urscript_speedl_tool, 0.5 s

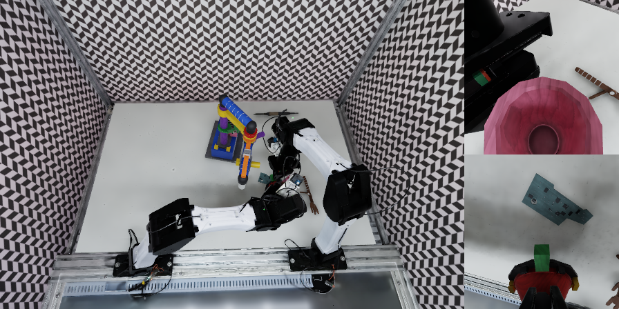R 185 830 377, -13 97 -21, 96 18 22, 14. L 197 808 326, 36 53 77, 82 21 -53, 34. Camera 943, 2 87 49, 100 -2 0

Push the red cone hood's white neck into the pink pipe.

speedl(in_tool([-0.001, -0.001, -0.002, 0.00, 0.00, 0.00]), a=5) # right
rq_move(255) # right
speedl(in_tool([-0.003, 0.000, 0.001, 0.00, 0.00, 0.00]), a=5) # left
rq_move(255) # left
